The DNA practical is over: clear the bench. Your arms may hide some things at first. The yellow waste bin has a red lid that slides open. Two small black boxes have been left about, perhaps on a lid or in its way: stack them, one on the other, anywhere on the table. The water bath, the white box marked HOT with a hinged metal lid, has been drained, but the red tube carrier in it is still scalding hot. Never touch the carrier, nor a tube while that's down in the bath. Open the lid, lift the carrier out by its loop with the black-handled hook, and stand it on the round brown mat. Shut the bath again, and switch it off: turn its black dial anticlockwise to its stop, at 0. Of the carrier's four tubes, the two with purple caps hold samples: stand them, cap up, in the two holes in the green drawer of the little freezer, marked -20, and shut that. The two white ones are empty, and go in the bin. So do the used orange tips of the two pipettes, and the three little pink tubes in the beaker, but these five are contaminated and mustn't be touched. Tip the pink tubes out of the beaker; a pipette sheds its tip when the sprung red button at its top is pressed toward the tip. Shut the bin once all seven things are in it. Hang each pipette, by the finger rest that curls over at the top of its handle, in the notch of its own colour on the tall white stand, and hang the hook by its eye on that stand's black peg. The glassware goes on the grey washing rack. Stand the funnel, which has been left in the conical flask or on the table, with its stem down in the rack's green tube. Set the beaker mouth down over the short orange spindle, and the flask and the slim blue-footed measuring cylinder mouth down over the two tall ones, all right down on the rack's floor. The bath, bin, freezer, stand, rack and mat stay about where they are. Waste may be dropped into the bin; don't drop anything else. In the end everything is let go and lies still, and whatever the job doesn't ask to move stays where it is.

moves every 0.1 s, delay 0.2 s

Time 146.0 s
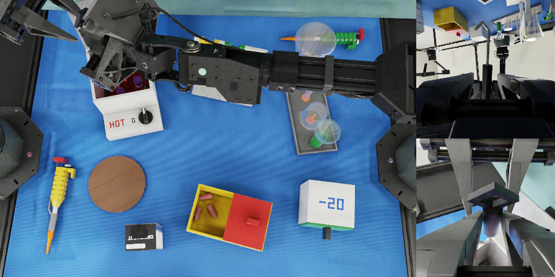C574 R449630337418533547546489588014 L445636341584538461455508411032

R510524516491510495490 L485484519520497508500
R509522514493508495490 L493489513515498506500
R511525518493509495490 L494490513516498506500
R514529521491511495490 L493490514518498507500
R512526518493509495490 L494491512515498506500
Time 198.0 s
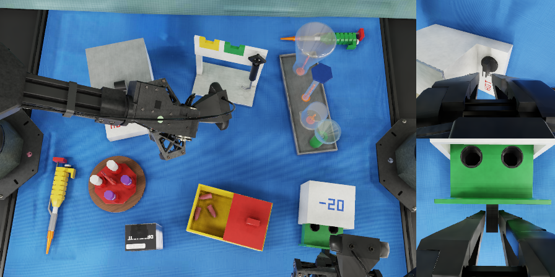C574 R555691249506586551599500487010 L468686319461586534476455586016

R499500490
R499500488
R499500488
R499500491
R499500494
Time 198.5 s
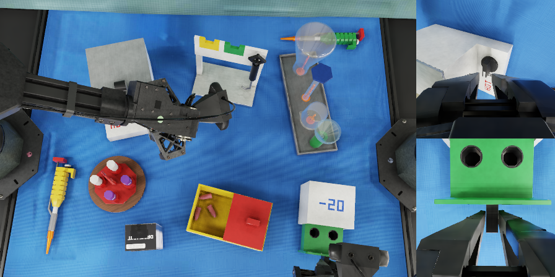C574 R555691246506586551599500487010 L468686319461586534476455586016

R499500495
R499500496
R500499496
R500499497
hold
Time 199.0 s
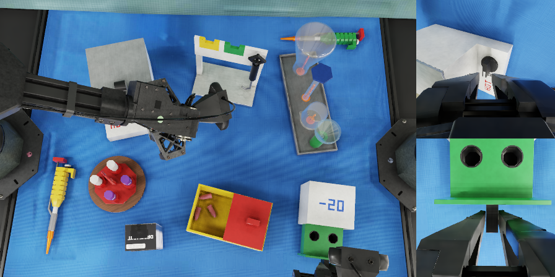C574 R555691244506586551599500487010 L468686319461586534476455586016

hold
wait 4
R500500500499500500515
R500500500499500500514
R500499500500500500511
R500498502
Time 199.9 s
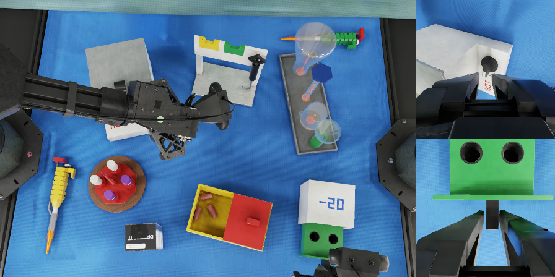C574 R555691243506587550599501487017 L468686319461586534476455586016

R500498503
hold
hold
R498486494 L491481500500498493500
R498474486 L482463500500495485500
R496470484498495499500 L477457502500494483500
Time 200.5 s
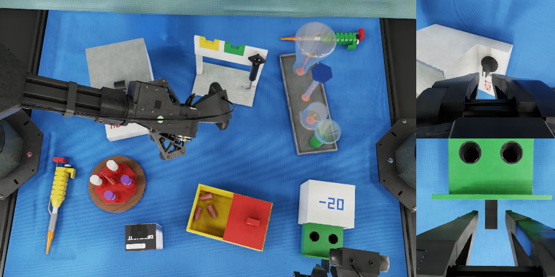C574 R555691243506586550599500487023 L468685319462586534475455586016

R496475486498490497500 L476462504500494484500
R495480489497489497500 L478471506500495487500
R487485496497487497500 L477473510500495488500
R479488501497485498500 L476473512499494487500
R476490504497485499500 L476476513499494488500
